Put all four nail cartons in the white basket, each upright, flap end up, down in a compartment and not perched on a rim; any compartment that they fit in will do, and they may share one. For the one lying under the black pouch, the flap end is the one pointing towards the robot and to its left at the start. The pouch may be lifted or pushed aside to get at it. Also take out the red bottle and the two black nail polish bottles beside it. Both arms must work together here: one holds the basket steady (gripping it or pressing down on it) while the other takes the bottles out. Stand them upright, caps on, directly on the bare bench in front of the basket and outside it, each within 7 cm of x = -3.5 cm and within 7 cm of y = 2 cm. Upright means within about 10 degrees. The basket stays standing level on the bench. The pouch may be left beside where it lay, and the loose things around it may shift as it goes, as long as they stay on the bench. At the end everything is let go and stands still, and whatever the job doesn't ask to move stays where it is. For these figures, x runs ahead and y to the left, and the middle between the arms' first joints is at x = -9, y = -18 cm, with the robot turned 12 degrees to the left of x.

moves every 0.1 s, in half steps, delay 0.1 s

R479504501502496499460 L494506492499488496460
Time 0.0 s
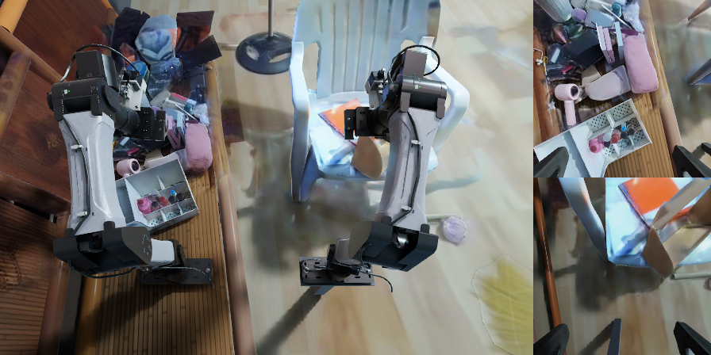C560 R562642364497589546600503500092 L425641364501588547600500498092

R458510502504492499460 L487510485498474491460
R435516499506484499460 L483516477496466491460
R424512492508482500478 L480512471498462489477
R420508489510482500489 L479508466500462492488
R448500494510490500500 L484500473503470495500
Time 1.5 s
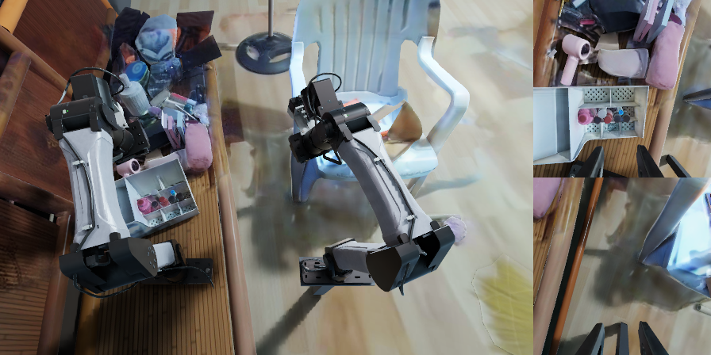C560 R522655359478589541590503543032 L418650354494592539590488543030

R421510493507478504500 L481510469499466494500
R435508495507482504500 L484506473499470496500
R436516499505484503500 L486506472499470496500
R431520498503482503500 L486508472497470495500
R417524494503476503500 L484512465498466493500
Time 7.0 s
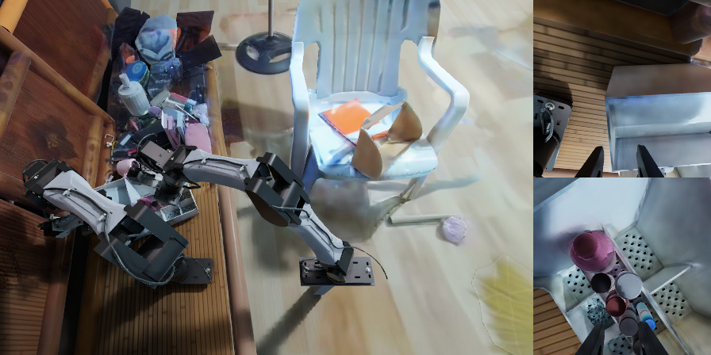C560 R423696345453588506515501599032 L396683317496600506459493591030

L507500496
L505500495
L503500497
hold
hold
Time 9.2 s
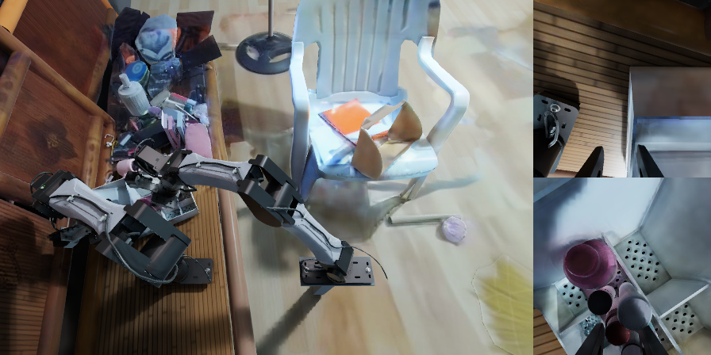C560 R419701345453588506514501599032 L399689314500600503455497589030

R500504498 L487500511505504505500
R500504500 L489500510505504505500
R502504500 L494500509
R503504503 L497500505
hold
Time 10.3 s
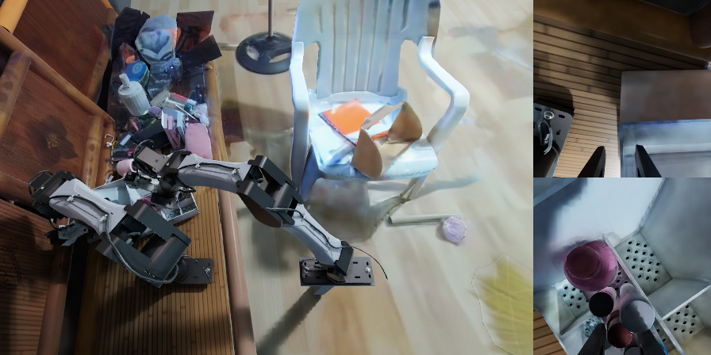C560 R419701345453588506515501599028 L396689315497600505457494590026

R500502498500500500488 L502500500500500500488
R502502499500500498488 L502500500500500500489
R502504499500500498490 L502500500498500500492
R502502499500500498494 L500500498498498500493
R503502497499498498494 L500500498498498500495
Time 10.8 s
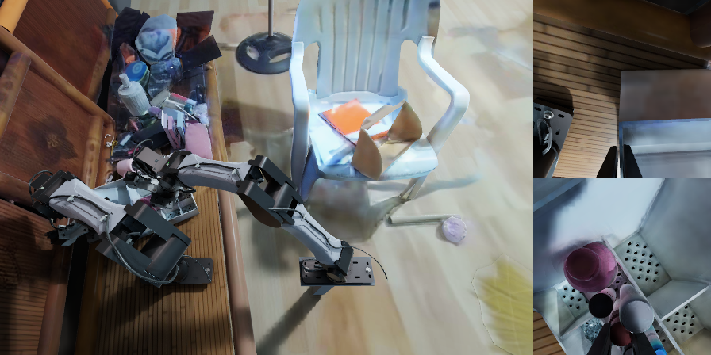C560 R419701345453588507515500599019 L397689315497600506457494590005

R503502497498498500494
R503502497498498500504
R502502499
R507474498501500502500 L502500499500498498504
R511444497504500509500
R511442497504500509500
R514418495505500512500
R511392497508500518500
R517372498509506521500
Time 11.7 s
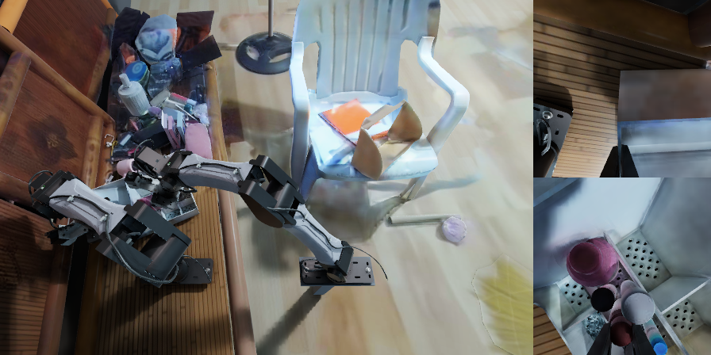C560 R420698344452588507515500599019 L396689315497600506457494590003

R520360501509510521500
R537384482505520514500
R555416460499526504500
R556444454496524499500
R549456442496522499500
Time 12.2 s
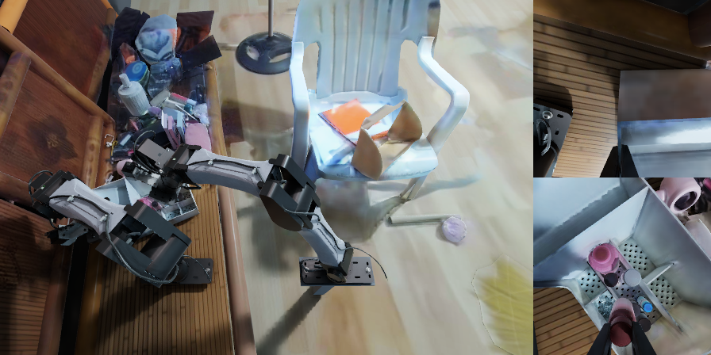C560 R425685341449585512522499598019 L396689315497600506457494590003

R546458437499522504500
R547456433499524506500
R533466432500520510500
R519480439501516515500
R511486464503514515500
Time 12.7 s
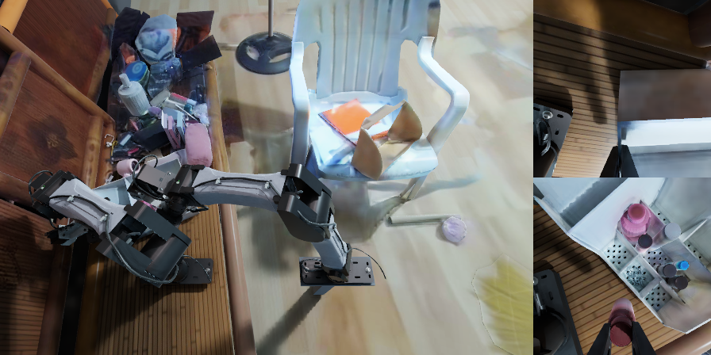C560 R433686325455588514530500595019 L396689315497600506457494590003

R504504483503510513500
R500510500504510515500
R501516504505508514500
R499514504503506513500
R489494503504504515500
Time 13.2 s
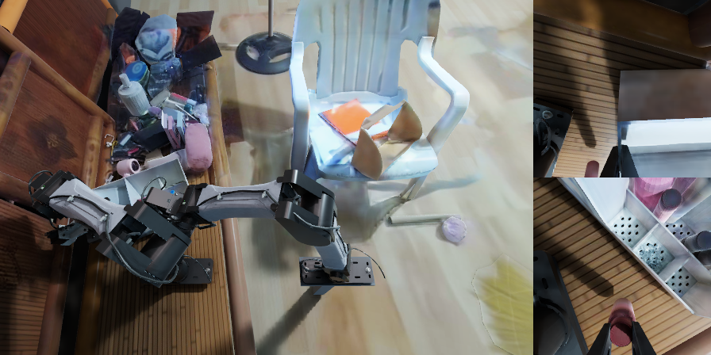C560 R437697320460590514533500594019 L396689315497600506457494590003

R487492503504504515500
R489496502503504513500
R493502502503502511500
R493500502503502511500
R493500502504502509500
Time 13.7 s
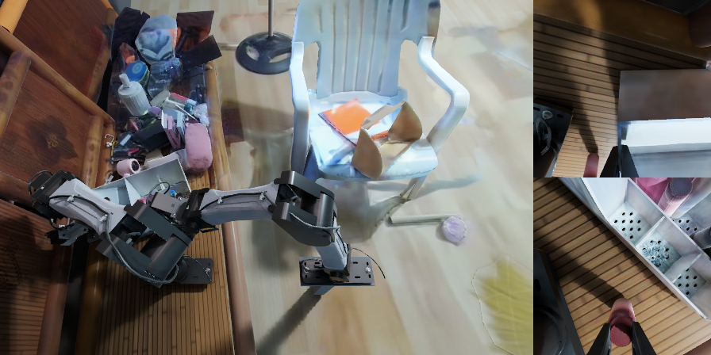C560 R437701320458590514533500594019 L396689315497600506457494590003

R495500503502502509500
R495502503502502507500
R499506504503502505500
R497506503
R499504504
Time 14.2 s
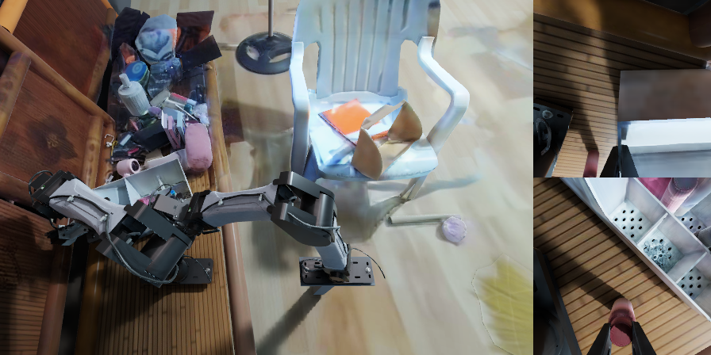C560 R437702319457589515533501594019 L396689315497600506457494590003

R501504502
R503506503
R503504503
R503504503
R506504501
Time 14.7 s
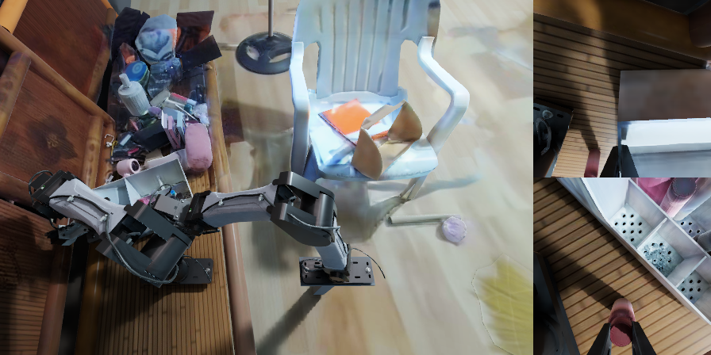C560 R436702320455588515533501594019 L396689315497600506457494590003

R508504500
R511504498
R511506498
R511504498
R511506498
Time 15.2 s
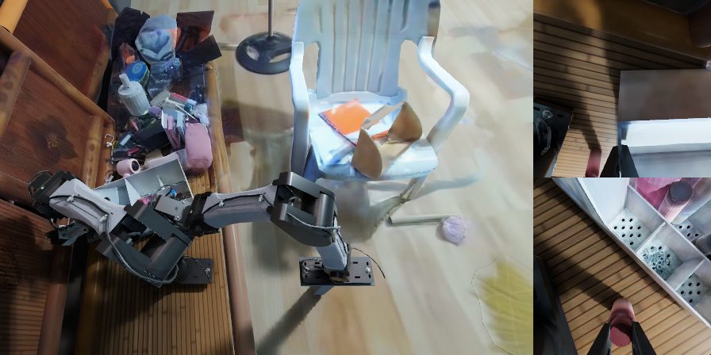C560 R436702320454587516534500594019 L397689315497600506457494590003

R511504498
R511504498
R509504498
R508504500
R508504500499500496517
R506504499499500496517
R507504498499500498511
R504502499
hold
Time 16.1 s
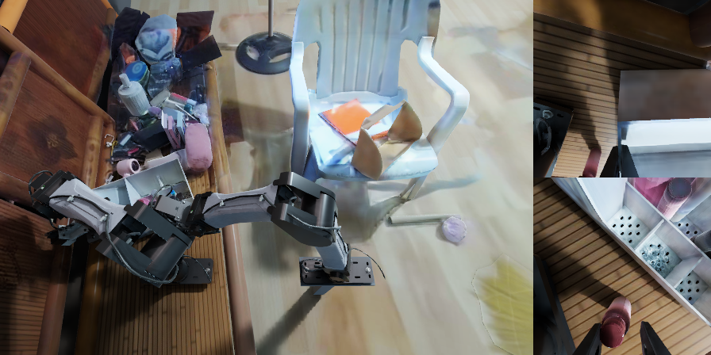C560 R437702320454587517534500594035 L397689315497600506457494590003

hold
R504464501501504506500
R507426504503508515500
R505406514504518519494
R485386527506530528494
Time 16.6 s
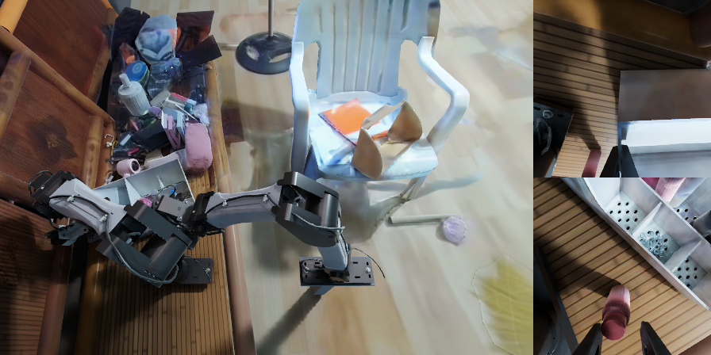C560 R441701319458589516536500593034 L397689315497600506457494590003

R470412538507542524493
R464444545506550518500
R460454548506556518500
R460464548506558516500
R462468546507560514500
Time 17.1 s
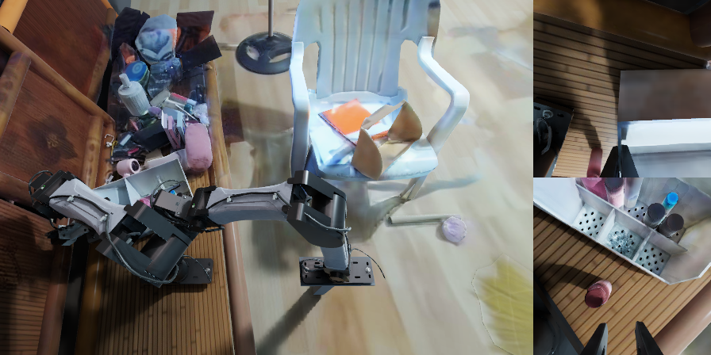C560 R444696325466589529561498579026 L397689315497600506457494590003

R462464546508560516500
R460464548508558518500
R459470550508556516500
R454478553508552516500
R454482555508548516500
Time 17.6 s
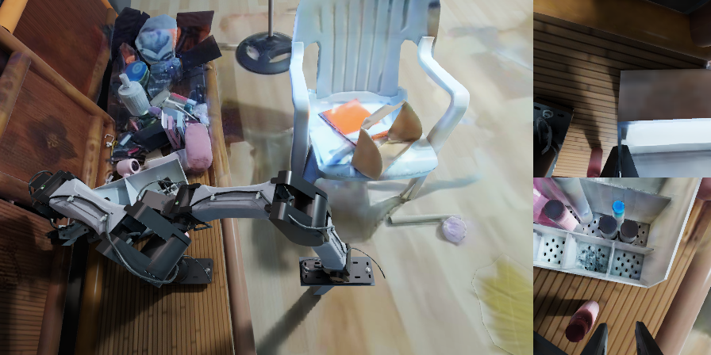C560 R443696330477589539582496558026 L397689315497600506457494590003

R454488555508536516500
R453488557508528516500
R455488557508522516500
R453484550508516518500
R457482543508512518500
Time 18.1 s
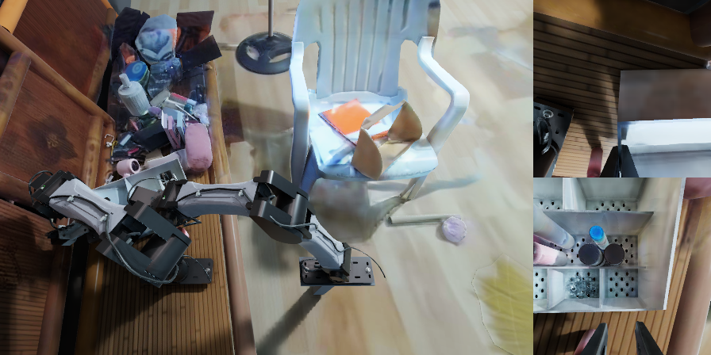C560 R440699336485589543590495542026 L397689315497600506457494590003

R458482539510508517500
R456482537510506517500
R456484539510506517500
R453482540510506517500
R453480540510506519500
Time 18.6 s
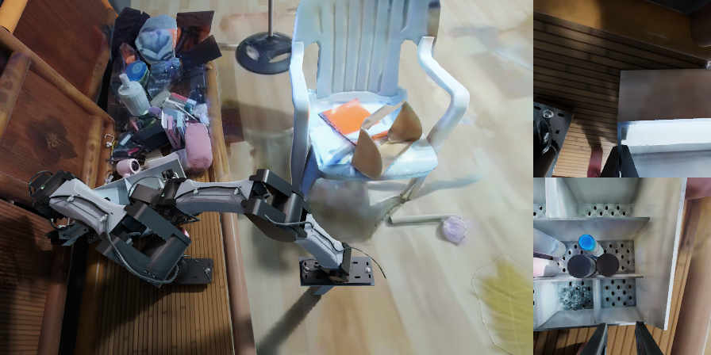C560 R439702339487589543592494540026 L397689315498600506457494590003

R454476536510504519500
R455474532510504519500
R456472529510502519500
R456472529510502519500
R457472527510502519500
R457472527510502519500
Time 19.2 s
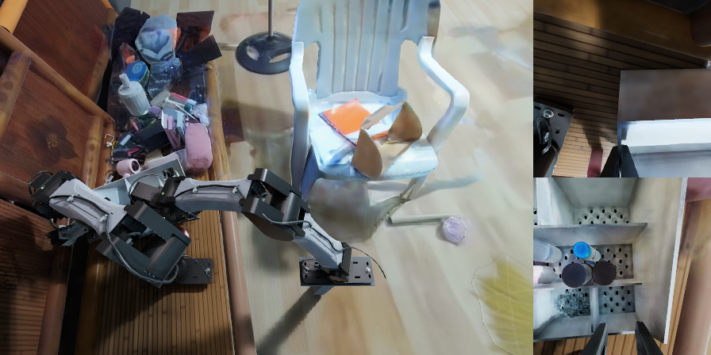C560 R439702340487589543592494539026 L397689315498600506457494590003

R461476526508502516500
R469482517507502512500
R481492510504500507500
R491498504
hold
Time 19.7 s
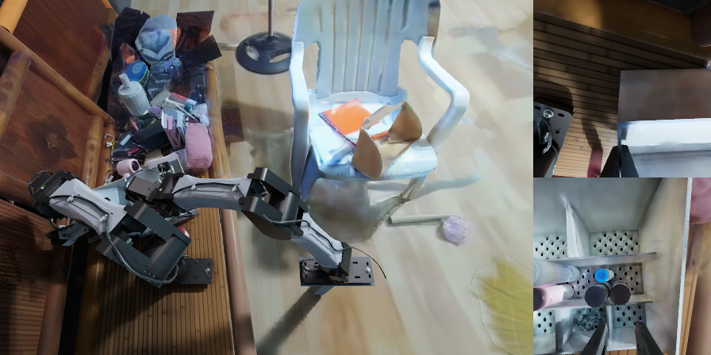C560 R434699344482587547593500537026 L397689315498600506457494590003

hold
hold
hold
R502502499
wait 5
R501508504
R500516510500500502500
R501522515
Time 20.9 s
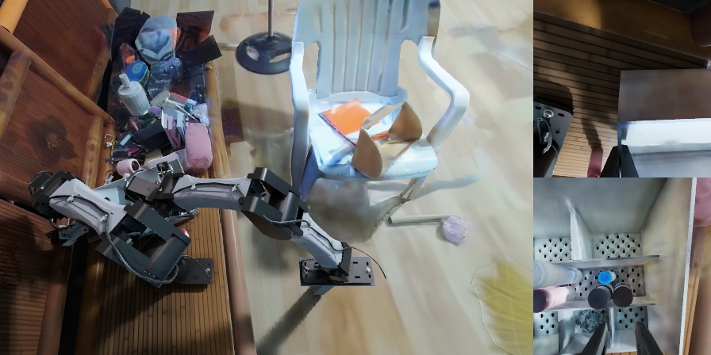C560 R434699344481586547593500538026 L397689315498600506457494590003

R502526517500500500500
R505524512
R502522509
R500520508
R500518510
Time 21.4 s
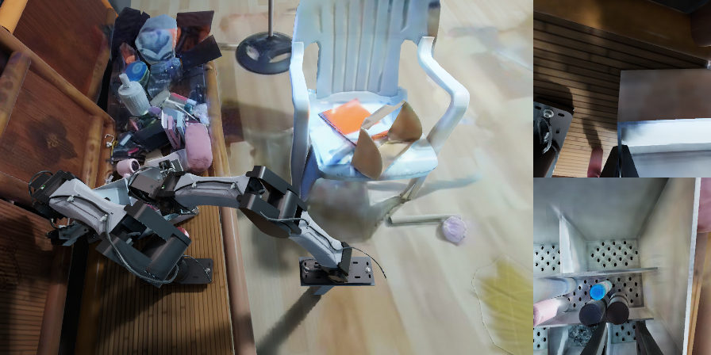C560 R434702347481586548593500538026 L397689315498600506457494590003

R497518512
R495514513
R493510511
R490504506
R489496503
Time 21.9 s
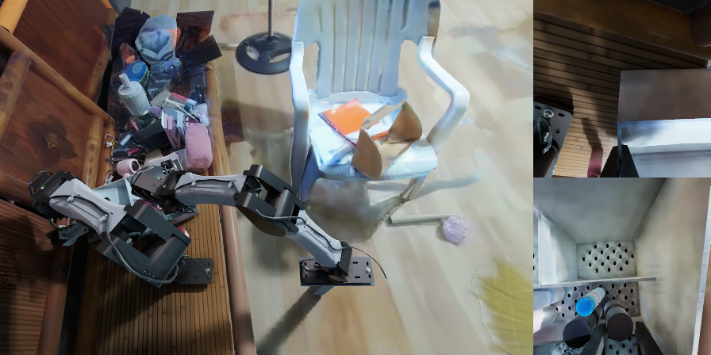C560 R434705350483586548593498537026 L397689315498600505457494590003

R489494502
R489494502
R489494502
R490494500
R490494500
R492498498
R494498499
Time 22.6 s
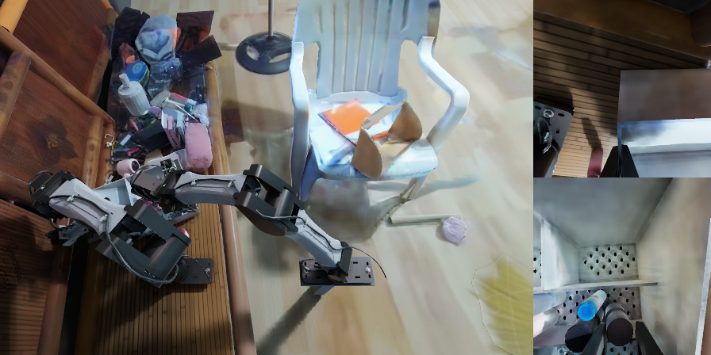C560 R433704350482586548593499538026 L397689315498600505457494590003

hold
hold
hold
hold
R500500498500502500494
R500500500500502500494
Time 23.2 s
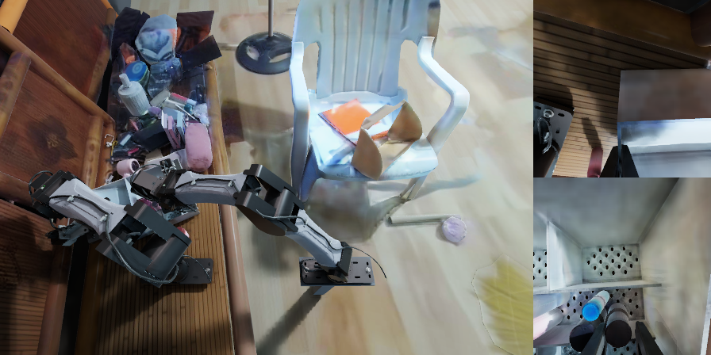C560 R433704350481586547593500538025 L397689315498600505457494590003

R500500498500502500488
R500500498500500500489
R502500499498500500489
R502500499500500500494
R502500499500500500494
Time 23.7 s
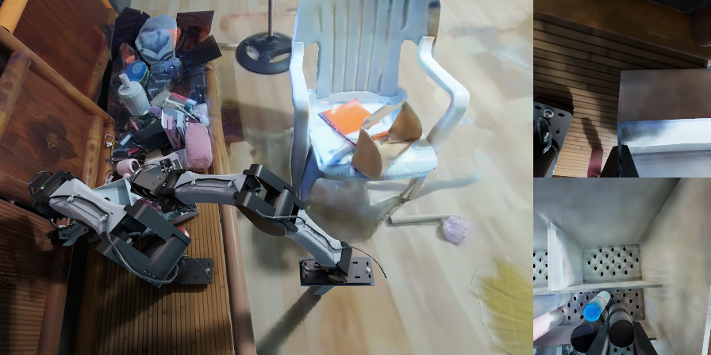C560 R433704350481586547593500538020 L397689315498600505457494590003

R501474502501502504494
R502446507503502511504
R504422509504504515500
R508398510506504520500
R508374508508500525500
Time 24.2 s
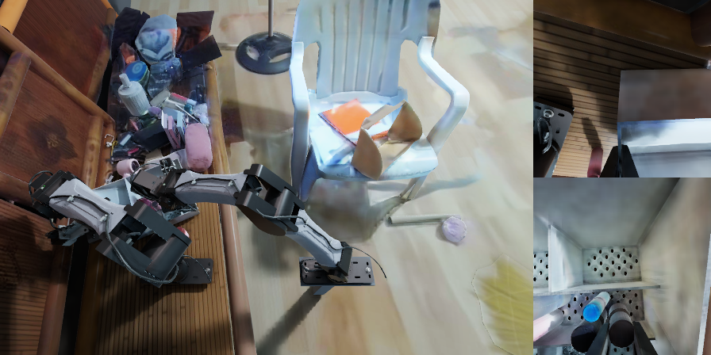C560 R433703351480586547593501537020 L397689315498600505457494590003

R509362504508498527500
R518382484506488518500
R527412463504478509500
R542452438501468496500
R548476421500462490500
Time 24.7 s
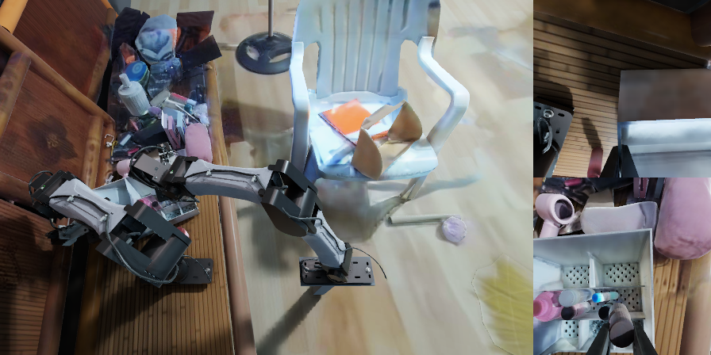C560 R434684350469581549591510541020 L397689315498600505457494590003

R537482423500462490500
R529478414501460494500
R525472411502458499500
R520470433503468503500
R511488439504472507500
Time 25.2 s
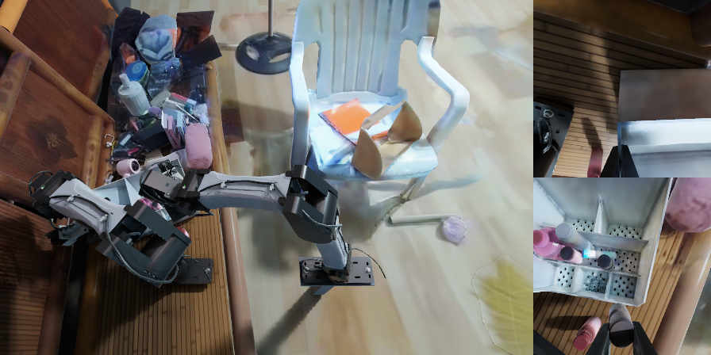C560 R442686336467585540580503559020 L397689315498600505457494590003

R505512444504476509500
R505516454502480507500
R503526464502486507500
R499526477502490509500
R506536483501494504500
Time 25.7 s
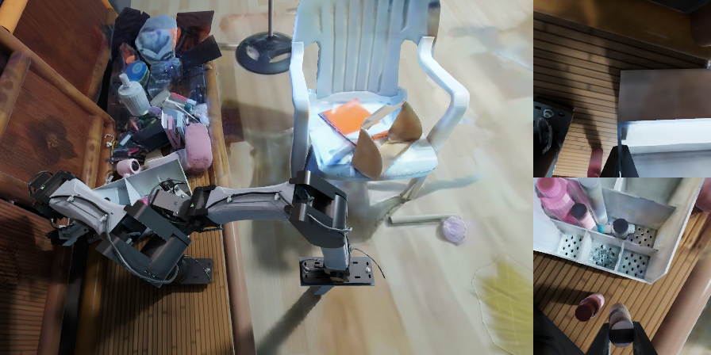C560 R445693327465586537573501568020 L397689315498600505457494590003

R506534483501494504500
R497520485502494507500
R499522485501494504500
R499522485501494504500
R501526486
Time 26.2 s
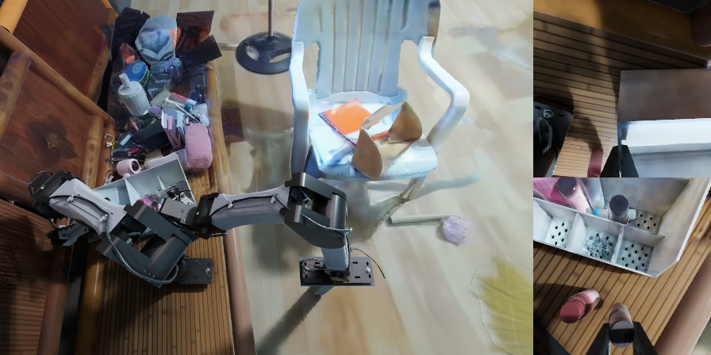C560 R446699326464586536573501568020 L397689315498600505457494590003

R504528484
R503526486500494500500
R503524486500496498500
R505526487
R507528487
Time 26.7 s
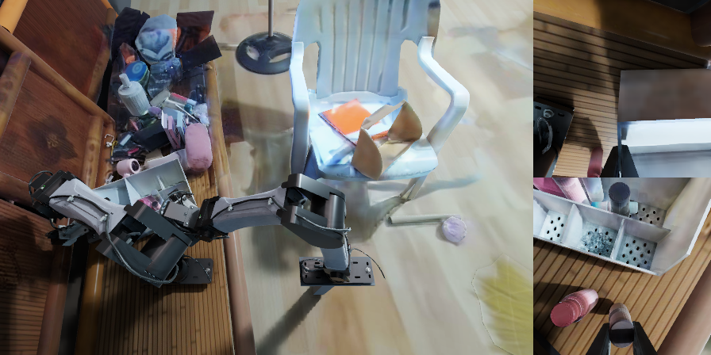C560 R447703326464586536573502569020 L397689315498600505457494590003

R509524488501496496500
R506518491
R504510491
R504508491
R504506491
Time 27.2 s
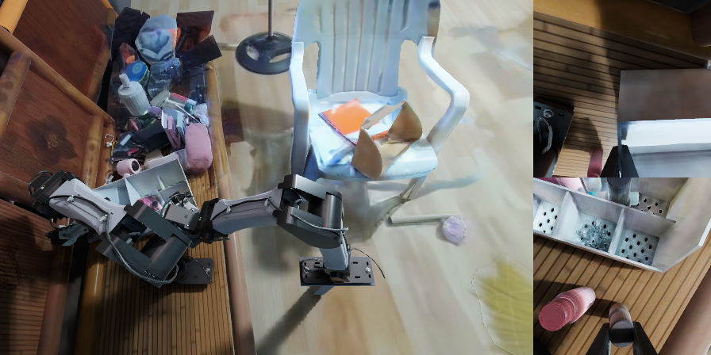C560 R447705325465587536572501569020 L397689315498600505457494590003

R504506491
R504506493
R505504497
R507504498
R509504498
R509504498
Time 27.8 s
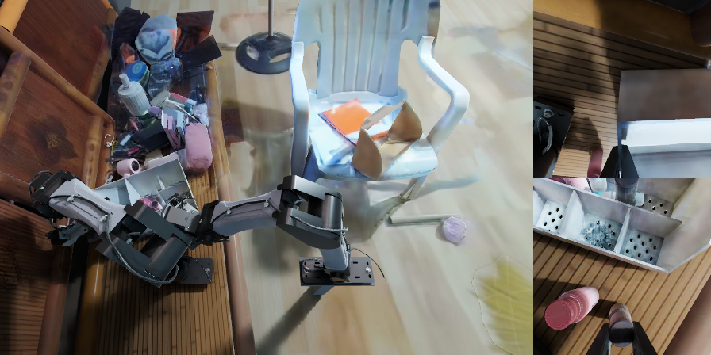C560 R446706324464586536571501570020 L397689315498600505457494590003

R509502498
R509502498
R509502498
R509504498
R509502498
R509502498499500498516
R507502498499500498516
R502498499498500500510
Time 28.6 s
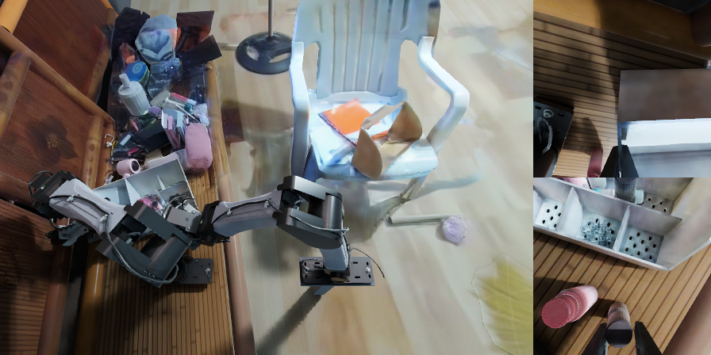C560 R449708324467587536571499570034 L397689315498600505457494590003

R487486503
R483484504500500508500
R483484504500500508500
R490452506503502513500
R497422505504506519500
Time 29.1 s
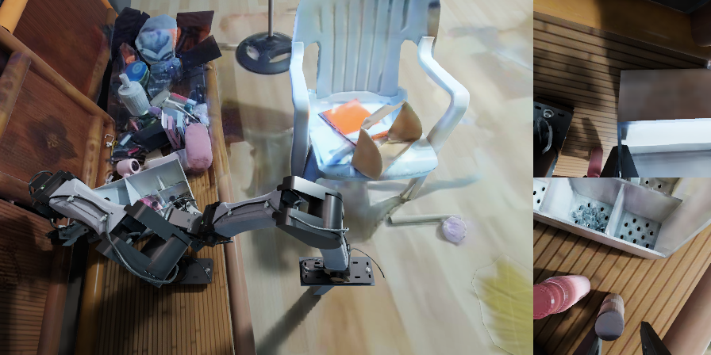C560 R450708323467588535571499570035 L397689315498600505457494590003

R495400513504514519500
R495400521503524515500
R477444534500536498500
R465484543499546485500
R453508550500544482500
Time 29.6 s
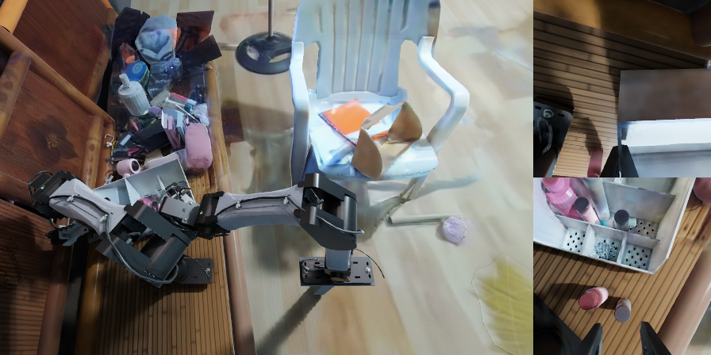C560 R444691325461584538576507564035 L397689315498600505457494590003

R457526549499540479500
R471520544500534484500
R466514556502528490500
R462518563503524495500
R474526557505520495500
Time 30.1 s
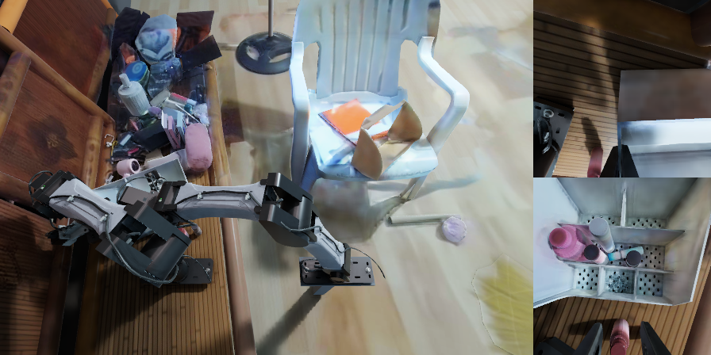C560 R429689333470586542587506549035 L397689315498600505457494590003

R484542560504516493500
R492550558504512491500
R491546553506510493500
R497546547506508493500
R495544538505506495500
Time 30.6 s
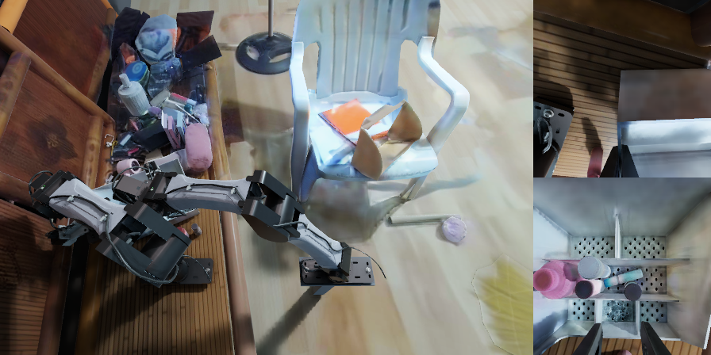C560 R427694341474587543590504544035 L397689315498600505457494590003

R493534531505504497500
R491536531507504498500
R491536529507504498500
R491536529507504498500
R493536527505504497500
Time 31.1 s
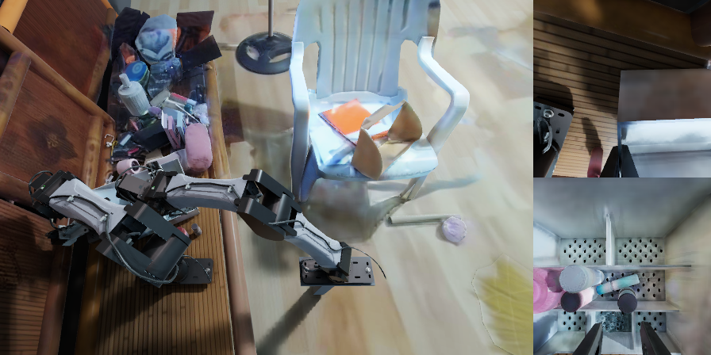C560 R427698343476587543590503543035 L397689315498600505457494590003

R495536528505504497500
R495536528505504497500
R495538528505504495500
R496538526505502495500
R497532522505502497500
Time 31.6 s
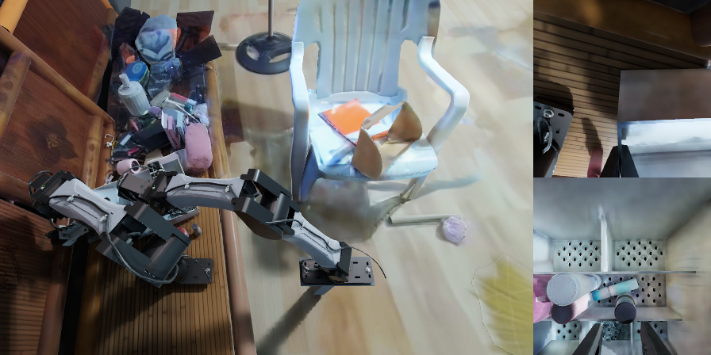C560 R427701344477587543590502543035 L397689315498600505457494590003

R495524521505502497500
R495522519504504499500
R498522518505504497500
R497522520505504497500
R498520518505504497500
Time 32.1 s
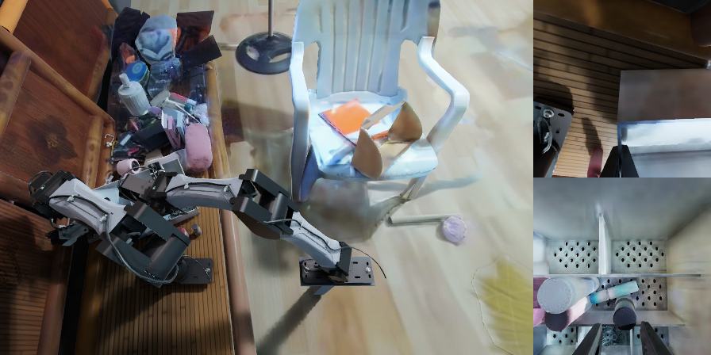C560 R427702345478587543590502543035 L397689315498600505457494590003

R499510514
R498498510
R497494503
R498496501
hold
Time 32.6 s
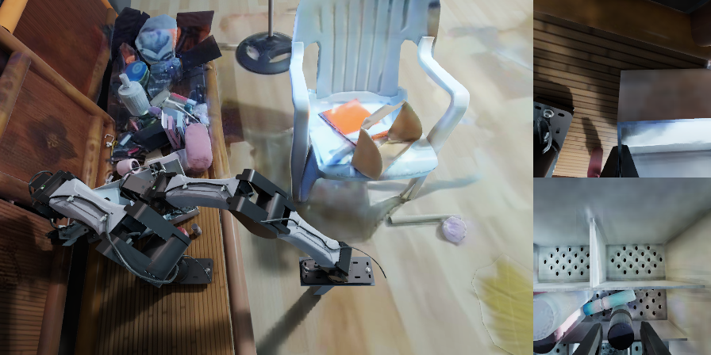C560 R426704347479587545591500542035 L397689315498600505457494590003

hold
hold
R500500498500498500494
R500500498500498500494
R500500498500498500488
R501502496500500500488
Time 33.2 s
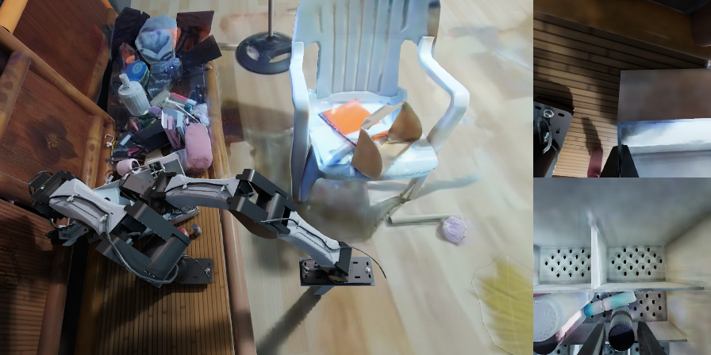C560 R426704347479586546591500542025 L397689315498600505457494590003

R503502497498500500488
R503502497498500500489
R503502497498500500490
R503502497498500500494
R503502497498500500494
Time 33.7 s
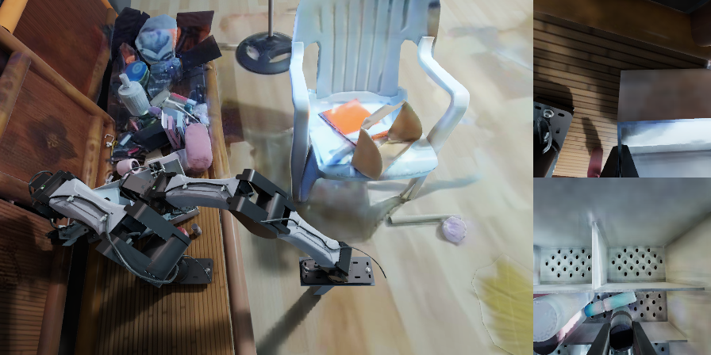C560 R426704347479586546591500542019 L397689315498600505457494590003

R508474500501500504494
R514444503502502511504
R514420503503502515500
R513398505504502519500
R505378505507500524500
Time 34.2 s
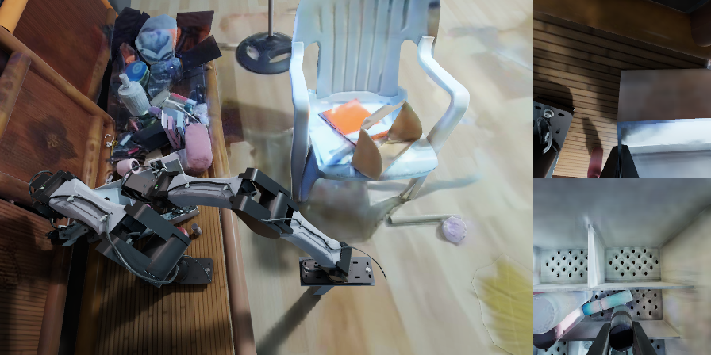C560 R427701348477586547591502541019 L397689315498600505457494590003

R502372507506496526500
R514388495505488522500
R525406481504480517500
R546438464502472507500
R552460453501468502500
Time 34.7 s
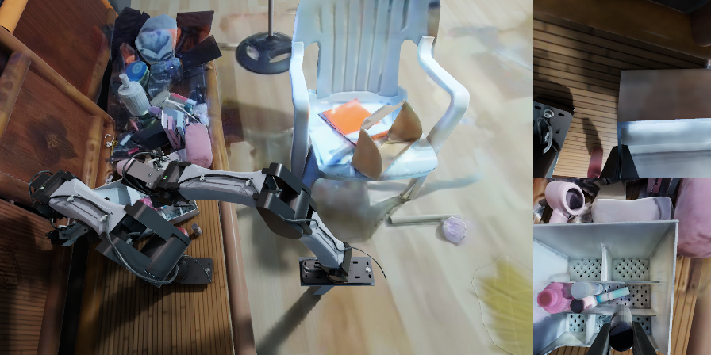C560 R431685347468582548589508546019 L397689315498600505457494590003

R556474446500466498500
R536474455500472502500
R534470453499472504500
R536470445500470508500
R543470440500470508500
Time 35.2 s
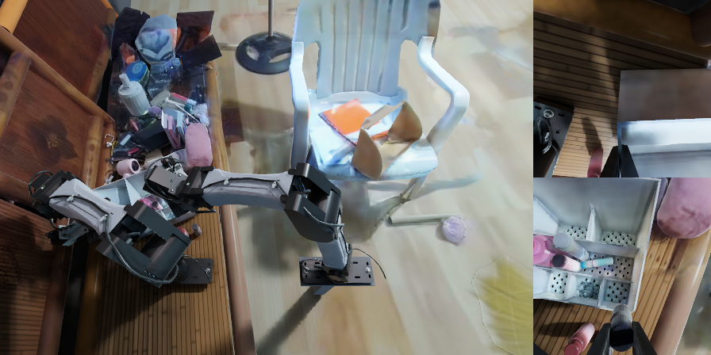C560 R444686340467584543581503558019 L397689315498600505457494590003

R536490445500472508500
R526510451502476511500
R515516463500482510500
R507530471498486508500
R494526480498490510500
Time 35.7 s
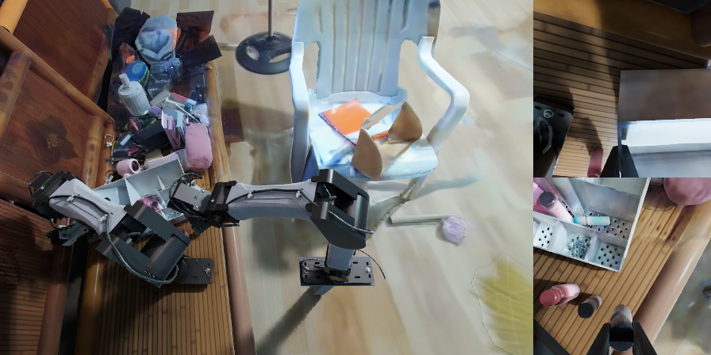C560 R455693331466586538573499568019 L397689315498600505457494590003

R496528483498492510500
R494528482498494508500
R489512485498494508500
R487512487498494508500
R489516487498496508500
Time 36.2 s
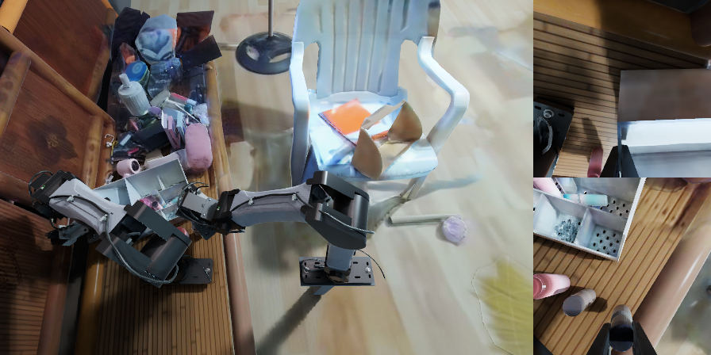C560 R457699329465586537572499569019 L397689315498600505457494590003

R493524486497496505500
R493522486497496503500
R493518488
R495518488498496501500
R497520489
